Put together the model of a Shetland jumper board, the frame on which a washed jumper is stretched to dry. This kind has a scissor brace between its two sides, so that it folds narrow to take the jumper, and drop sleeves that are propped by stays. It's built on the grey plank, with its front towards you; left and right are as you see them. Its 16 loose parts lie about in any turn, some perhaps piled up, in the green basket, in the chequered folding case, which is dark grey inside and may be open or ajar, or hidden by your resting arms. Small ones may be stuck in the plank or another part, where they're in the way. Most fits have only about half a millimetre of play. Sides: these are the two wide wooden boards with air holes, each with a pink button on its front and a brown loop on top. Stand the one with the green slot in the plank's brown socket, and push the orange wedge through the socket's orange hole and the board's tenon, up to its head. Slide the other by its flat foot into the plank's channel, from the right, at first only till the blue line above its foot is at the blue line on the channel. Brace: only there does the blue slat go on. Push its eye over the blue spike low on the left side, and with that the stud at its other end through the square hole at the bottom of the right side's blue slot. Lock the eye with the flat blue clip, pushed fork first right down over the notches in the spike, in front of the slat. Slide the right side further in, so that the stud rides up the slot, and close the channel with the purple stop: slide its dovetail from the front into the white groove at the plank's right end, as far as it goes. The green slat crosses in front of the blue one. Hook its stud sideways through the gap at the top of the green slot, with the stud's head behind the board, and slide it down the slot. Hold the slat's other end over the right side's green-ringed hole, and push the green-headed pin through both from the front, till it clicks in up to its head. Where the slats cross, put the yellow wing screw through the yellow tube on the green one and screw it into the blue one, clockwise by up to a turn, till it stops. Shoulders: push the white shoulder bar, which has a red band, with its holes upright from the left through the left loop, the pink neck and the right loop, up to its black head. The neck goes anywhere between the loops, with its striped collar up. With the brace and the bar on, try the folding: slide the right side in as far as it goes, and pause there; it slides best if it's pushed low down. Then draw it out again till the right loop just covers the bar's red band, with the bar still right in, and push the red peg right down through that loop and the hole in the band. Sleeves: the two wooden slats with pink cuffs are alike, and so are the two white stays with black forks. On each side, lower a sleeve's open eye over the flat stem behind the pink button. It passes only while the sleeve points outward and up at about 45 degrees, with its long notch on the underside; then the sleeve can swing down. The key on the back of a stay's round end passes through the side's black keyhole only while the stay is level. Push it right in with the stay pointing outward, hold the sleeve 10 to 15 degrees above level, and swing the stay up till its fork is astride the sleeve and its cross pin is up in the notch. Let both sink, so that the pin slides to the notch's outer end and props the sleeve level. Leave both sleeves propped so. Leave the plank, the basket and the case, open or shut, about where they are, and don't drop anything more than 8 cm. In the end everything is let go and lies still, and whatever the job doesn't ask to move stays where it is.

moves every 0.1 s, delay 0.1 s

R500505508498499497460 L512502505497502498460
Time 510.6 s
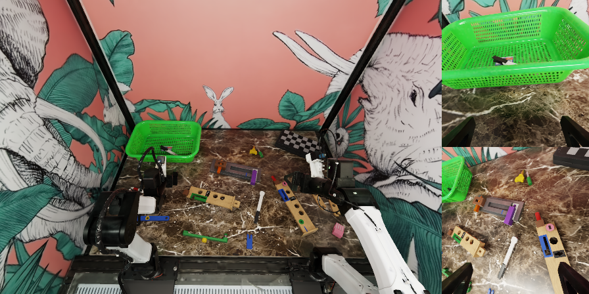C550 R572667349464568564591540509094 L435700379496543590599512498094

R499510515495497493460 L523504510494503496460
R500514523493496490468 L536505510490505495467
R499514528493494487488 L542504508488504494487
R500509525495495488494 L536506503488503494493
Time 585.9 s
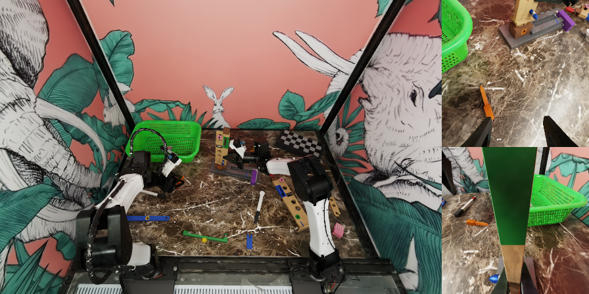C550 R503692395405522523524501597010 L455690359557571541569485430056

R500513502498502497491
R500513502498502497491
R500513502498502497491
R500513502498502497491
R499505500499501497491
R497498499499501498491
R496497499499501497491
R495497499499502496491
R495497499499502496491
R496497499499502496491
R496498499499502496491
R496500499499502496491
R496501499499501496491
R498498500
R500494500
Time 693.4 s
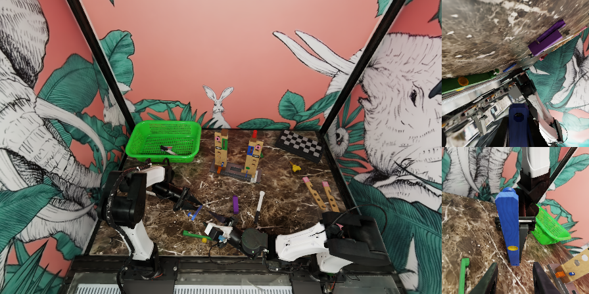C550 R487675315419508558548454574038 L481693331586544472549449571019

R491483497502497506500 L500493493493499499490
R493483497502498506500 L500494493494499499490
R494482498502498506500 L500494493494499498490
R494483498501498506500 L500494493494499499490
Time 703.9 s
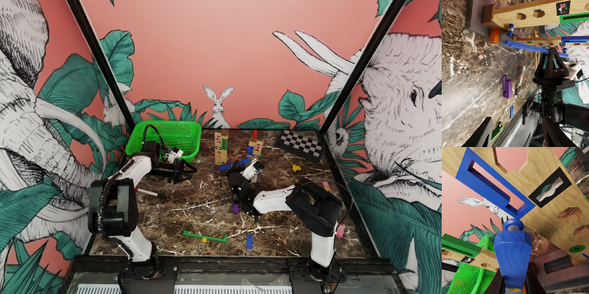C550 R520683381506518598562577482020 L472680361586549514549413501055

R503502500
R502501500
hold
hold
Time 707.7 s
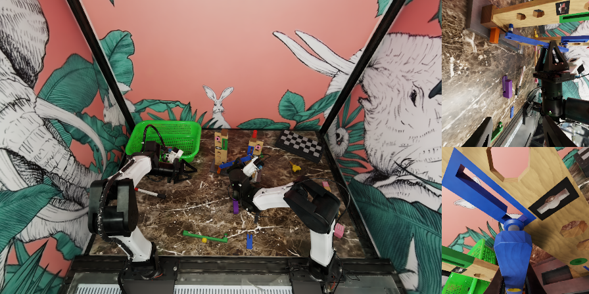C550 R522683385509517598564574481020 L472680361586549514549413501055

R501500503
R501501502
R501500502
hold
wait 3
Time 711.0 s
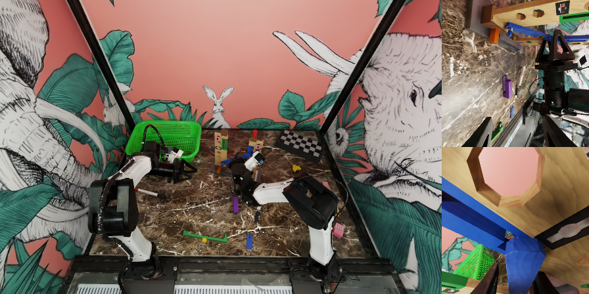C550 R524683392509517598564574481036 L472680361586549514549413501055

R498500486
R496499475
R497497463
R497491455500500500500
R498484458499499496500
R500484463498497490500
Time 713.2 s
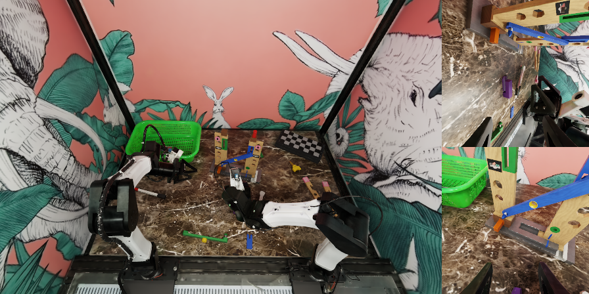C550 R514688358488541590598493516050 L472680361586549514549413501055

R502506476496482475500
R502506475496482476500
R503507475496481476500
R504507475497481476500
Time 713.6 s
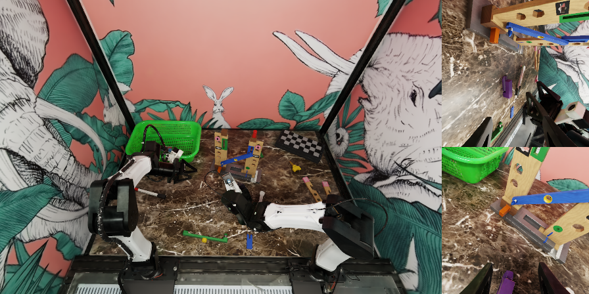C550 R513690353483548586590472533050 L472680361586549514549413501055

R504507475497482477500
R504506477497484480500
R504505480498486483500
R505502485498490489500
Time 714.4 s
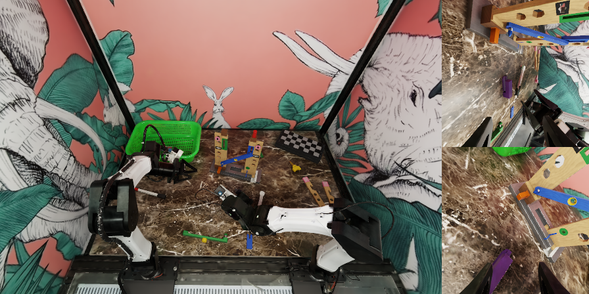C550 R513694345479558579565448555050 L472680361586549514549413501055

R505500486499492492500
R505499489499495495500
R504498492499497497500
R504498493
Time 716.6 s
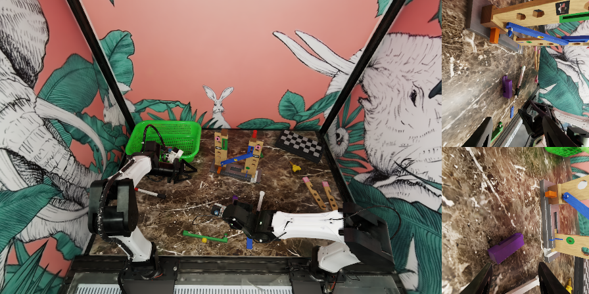C550 R514697333475568569527437573050 L472680361586549514549413501055

R504505479498478480500
R504504479498477480500
R504503480498477480500
R504502480498477481500
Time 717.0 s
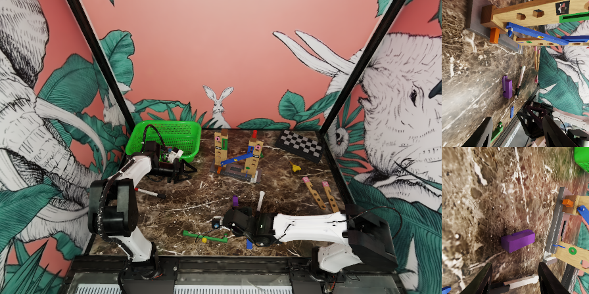C550 R516700327476575561499436577050 L472680361586549514549413501055

R503501480498476481500
R502499480498476482500
R502498480498476483500
R503497480498476483500
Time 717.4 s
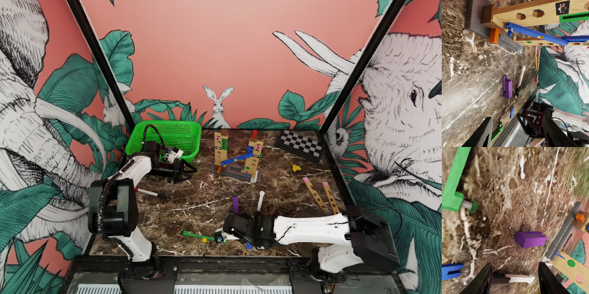C550 R518703321478581554470442575050 L472680361586549514549413501055

R504498480498476482500
R505498480497476482500
R506498480497476482500
R508499480496476482500
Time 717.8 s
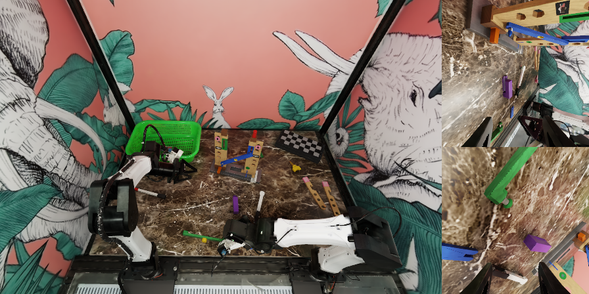C550 R519703315480586547445451567050 L472680361586549514549413501055

R510500479496476482500
R511500479496475481500
R512500479495475481500
R512500480495475481500
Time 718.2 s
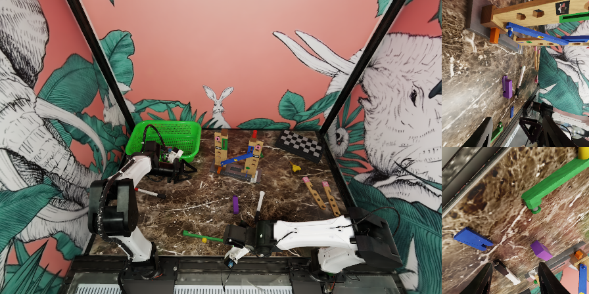C550 R521704309485590541425463554050 L472680361586549514549413501055

R513501481495475481500
R514503481494475481500
R515504482494476481500
R515505483494478482500
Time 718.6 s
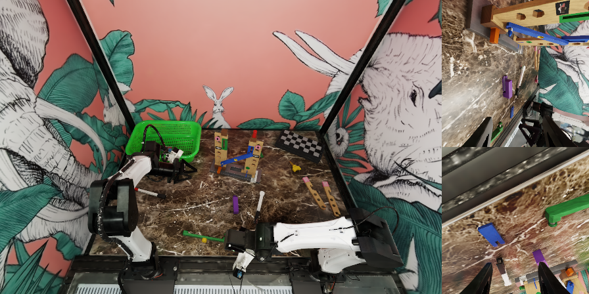C550 R524704304490593534410477537050 L472680361586549514549413501055

R512505487495484486500
R511506490496486487500
R510506492496488489500
R509506493496489489500
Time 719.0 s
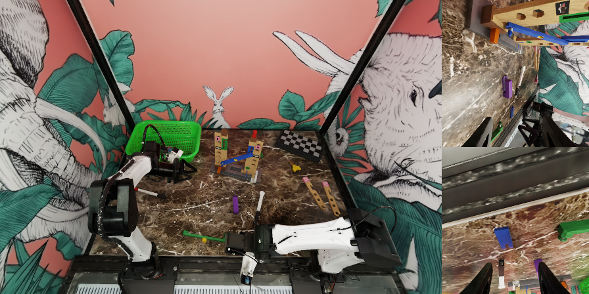C550 R526706300495595530404487523050 L472680361586549514549413501055

R509507494497491491500
R509509496497493491500
R509510497497494492500
R509511498497495492500
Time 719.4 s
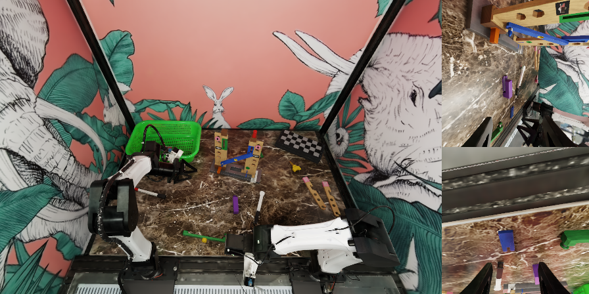C550 R527707299496596528402491517050 L472680361586549514549413501055

R509510498498496493500
R508508499498497494500
R508506499498498494500
R508506499498498494500
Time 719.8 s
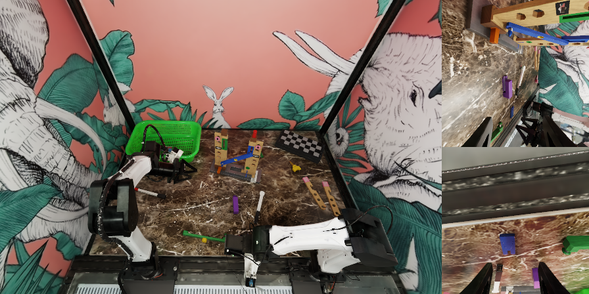C550 R527708299497596527401493514050 L472680361586549514549413501055

R508505499498499494500
R508505499498499495500
R507504499499499495500
R506502499499499497500
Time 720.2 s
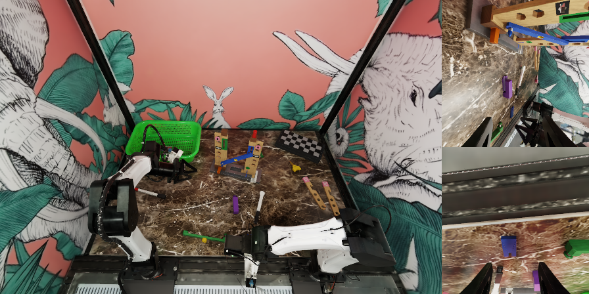C550 R528709299499597526401495513050 L472680361586549514549413501055

R505501500
R504500500
R503500500
hold
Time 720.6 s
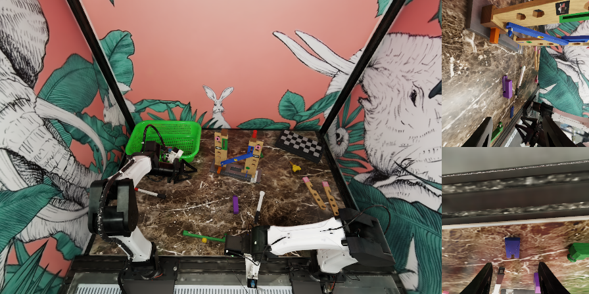C550 R529710298501597526401498512050 L472680361586549514549413501055

hold
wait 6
R499499501
R499507503
R500514505
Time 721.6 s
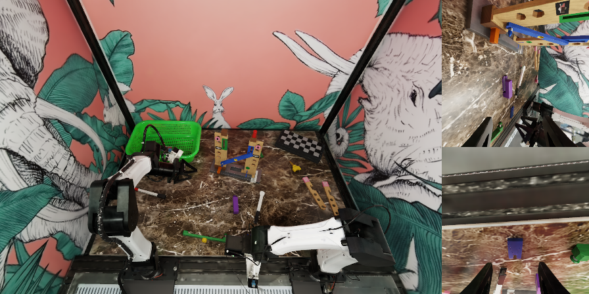C550 R530710298502597525401498512050 L472680361586549514549413501055

R499518506
R497518506
R494516505
R494515504
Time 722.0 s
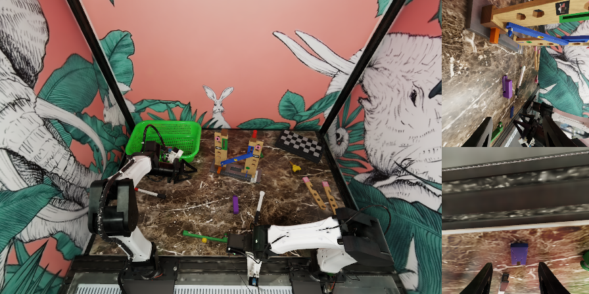C550 R531714300502597526401498514050 L472680361586549514549413501055

R495514503
R496512502
R496512502
R496513502
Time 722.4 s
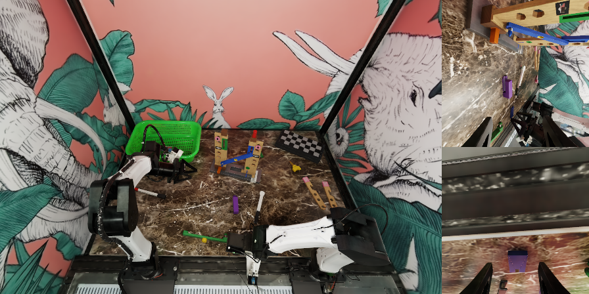C550 R530717301501597526401497513050 L472680361586549514549413501055

R497512502
R498509501
R498506500
R498505500
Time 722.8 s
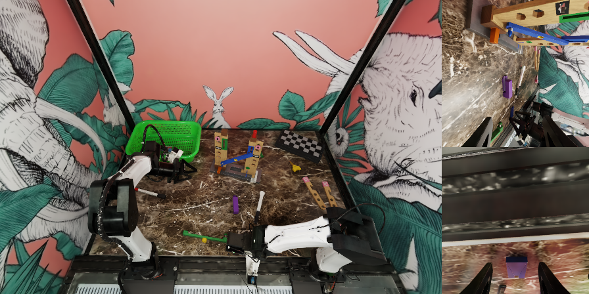C550 R530719302500597526401497513050 L472680361586549514549413501055

R498505500
R499505500
R499505500
R499503500
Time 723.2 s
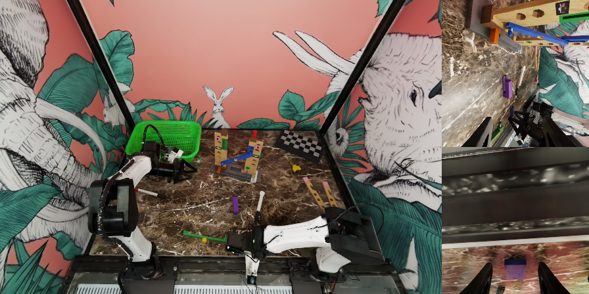C550 R530719302501597526401497513050 L472680361586549514549413501055

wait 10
R499502499
R499503499
R499503499
R499503499
R499503499
R499503499
R499503499
R499503499
R499503499
R499503499
R499503499
R499503499
R499503499
R499503499
R499503499
R499503499500501500460
R499503499500501500460
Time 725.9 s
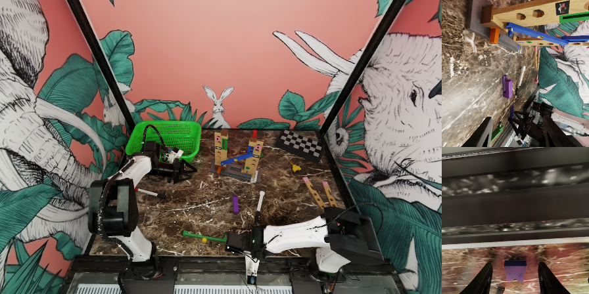C550 R530720302501597526401497512041 L472680361586549514549413501055

R499503499499501500469
R500503498499500500480
R500503498499500500480
R500503498499501500480
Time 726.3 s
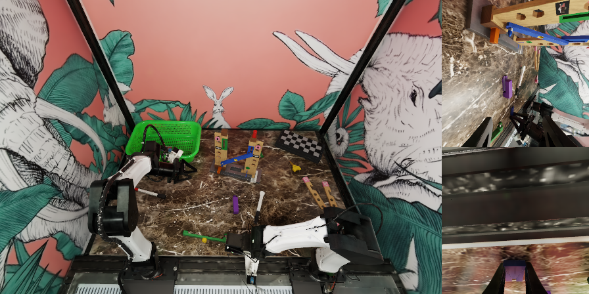C550 R530720302501597526401497512021 L472680361586549514549413501055

R500503498
R500503498
R500503498
R500503498
R500503498
R500503498
R500503498
R500503498
R500503498
R500503498
R500503498
R500503498
R500503498
R499492500 L493506510500499500500
R499482501500500501490 L486512519501497500500
R494477505502503503490 L481518526501497500500
R488472509504506506490 L477522529501496500500
R481471516507511510490 L480520525
R477471521509515513490 L484517520502498499500
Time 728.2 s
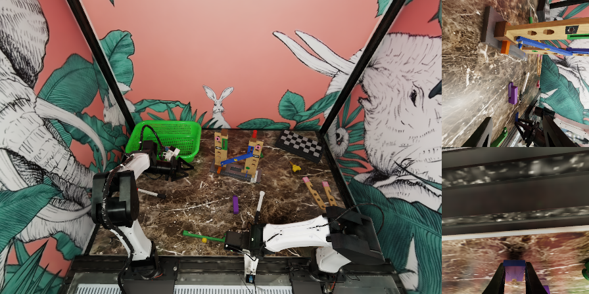C550 R528717303500597526401496514021 L467684368586549517549413503055

R476472527511518515490 L491511513
R473473530512520517490 L495506507
R472473532513522519490 L498503505
R471474533513522520490 L499502504
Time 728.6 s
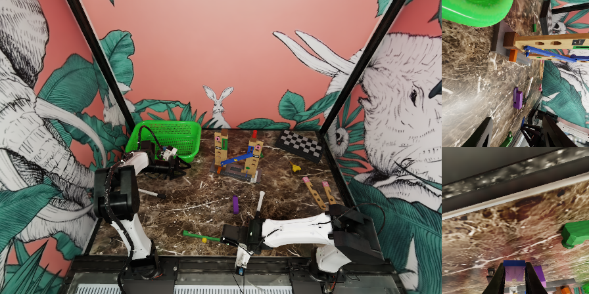C550 R522712309494594534406484529021 L464687371585549519549413503055

R472475533513523520490 L499502504
R473476533512523519490 L499502503
R475476533512524519490 L499502502
R476475533512524520490
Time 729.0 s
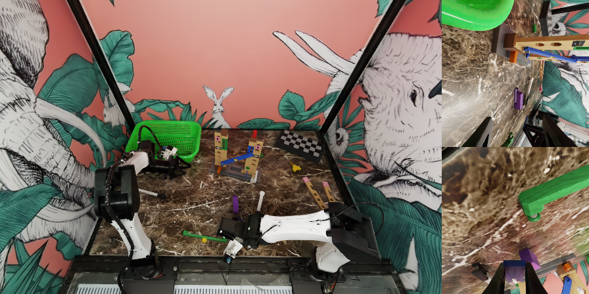C550 R516708317489589544416468544021 L464688372585549519549413503055

R479474533512525521490
R480474532512525521490
R481474532511525521490
R482474531511525522490
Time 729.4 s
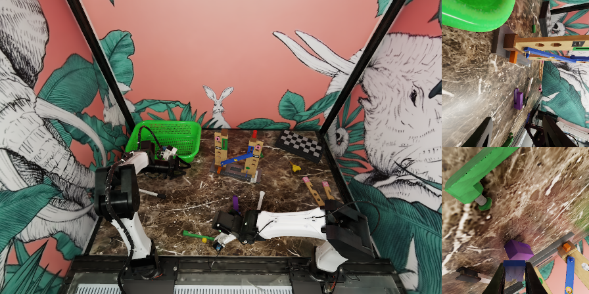C550 R512705326487583555435451559021 L464688372586548519548412502055

R484473531511525522490
R486473531511525522490
R487472530511525523490
R488473530511525523490
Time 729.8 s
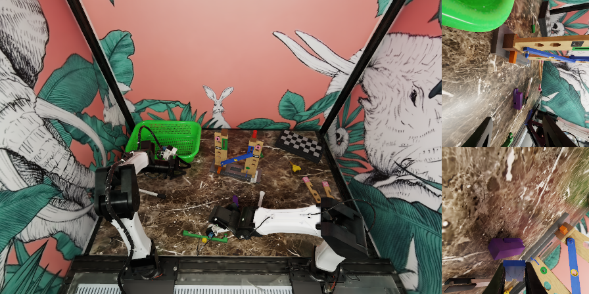C550 R510702332488577562454440566021 L464688372586548519548412502055

R489473529512525523490
R489473529512525523490
R490475522510519519490
R491475521509518519490
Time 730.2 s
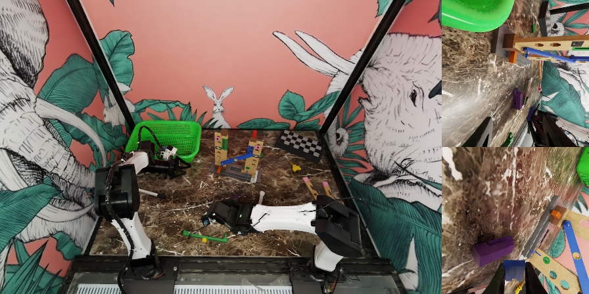C550 R509700339490571569478430568021 L464688372586548519548412502055

R492475520509517518490
R492476520509516517490
R492477517509513514490
R492478515508512514490
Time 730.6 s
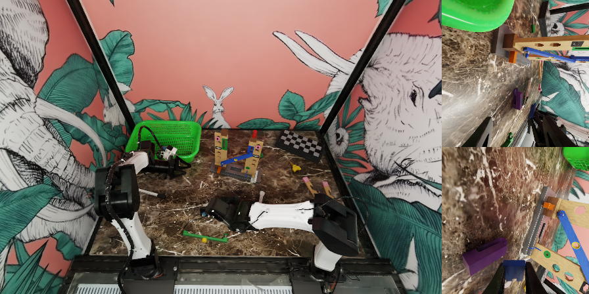C550 R508698342492568573494426568021 L464688372586548519548412502055

R492478515508512514490
R493477517509513515490
R493477518509514515490
R493478515508512514490
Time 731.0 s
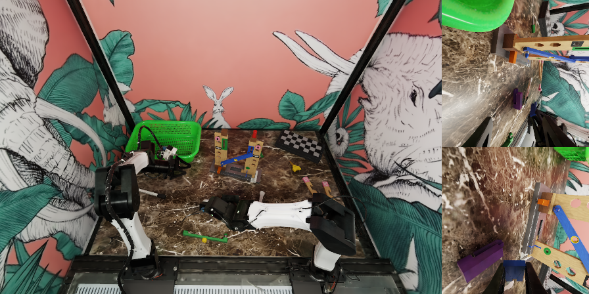C550 R508697344494565575505425566021 L464688372586548519548412502055

R493479512507509511490
R494480510507507509490
R494481509506505508490
R494481508506505507490
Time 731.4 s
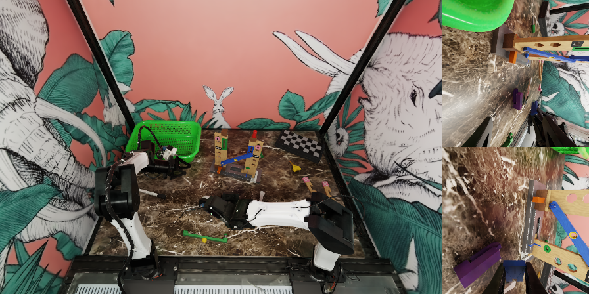C550 R508696346495564577512424564021 L464688372586548519548412502055

R494481508506504507490
R494483507505503506490
R497489504504502504490
R499493502502501502490
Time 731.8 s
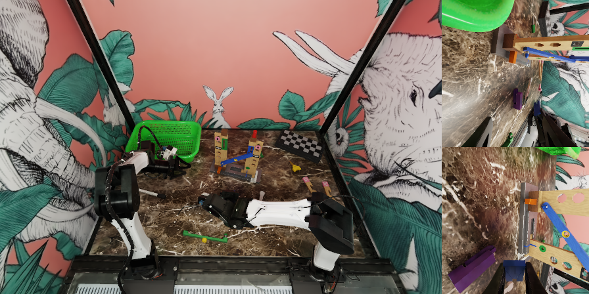C550 R507693348495560580518422560021 L464688372586548519548412502055

R500495501
R499496500
R499497500
R499497500
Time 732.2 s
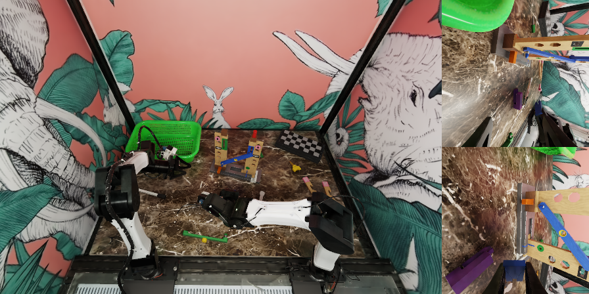C550 R506692348495559580518422559021 L464688372586548519548412502055

R500498500
R500498500
R500498499
hold
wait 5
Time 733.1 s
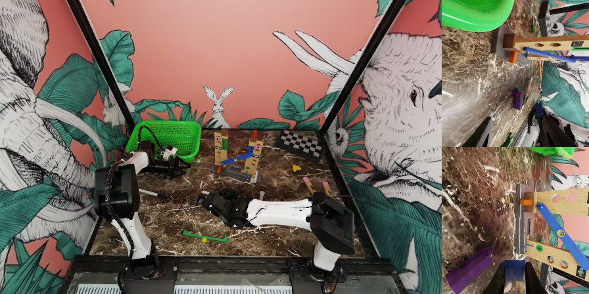C550 R506692348494559581519421559021 L464688372586548519548412502055

R500499505502505505490
R500496511503511511490
R499494516505516516490
R499493521507519519490
R499497521507520519490
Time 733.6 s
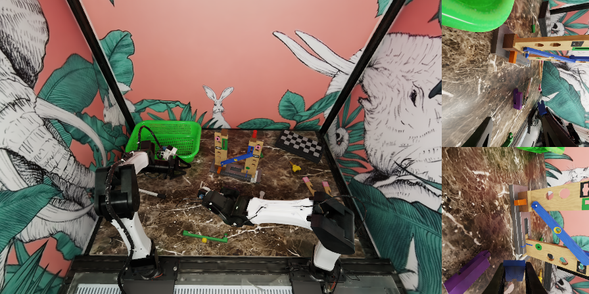C550 R506689351496556582532423555021 L464688372586548519548412502055

R499503521507521518490
R499506520507520518490
R499506520508520519490
R499504520508520519490
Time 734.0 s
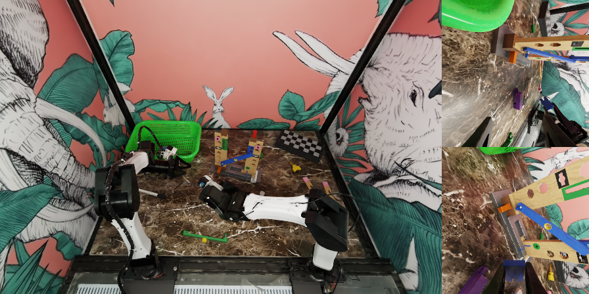C550 R505686356501550586555428542021 L464688372586548519548412502055

R498503521509520520490
R497504521509519521490
R498506521509519521490
R497507521509519520490
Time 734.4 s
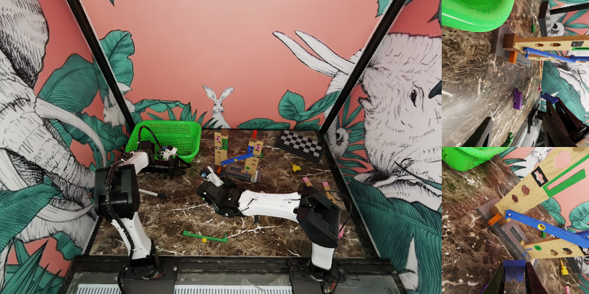C550 R504684363507544590577440523021 L464688372586548519548412502055

R496507522510518521490
R497508521510518521490
R498510521510517521490
R498510522510517521490
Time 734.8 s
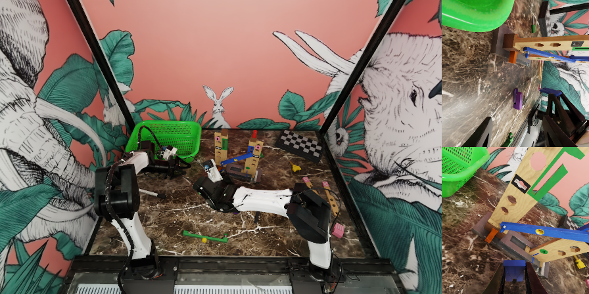C550 R503683368513539591589454507021 L464688372586548519548412502055

R498511523511517521490
R498512524511516521490
R498514524511516520490
R499515524511515519490
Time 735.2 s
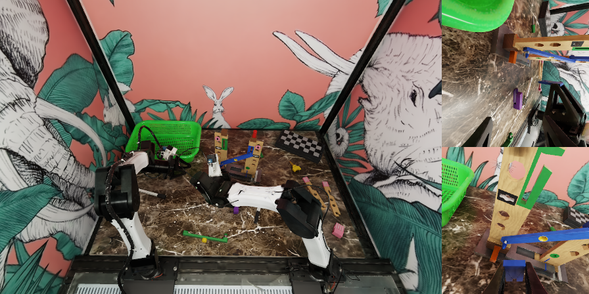C550 R501683375518533592596475490021 L464688372586548519548412502055

R499516524510514518490
R501515517507510512490
R502516515506508509490
R503516514505506506490
